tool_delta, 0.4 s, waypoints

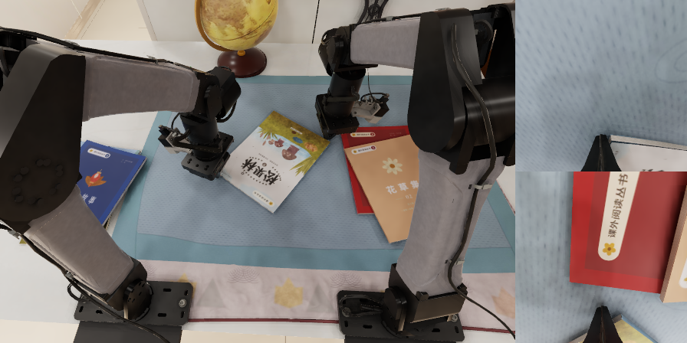R 159 533 420, 0 100 1, 17 1 -98, 0. L -108 532 317, 0 100 -2, 42 2 91, 0. Camera 545, -2 86 51, 100 2 0

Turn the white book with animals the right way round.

R493555500498499498500 L528546497498501491500
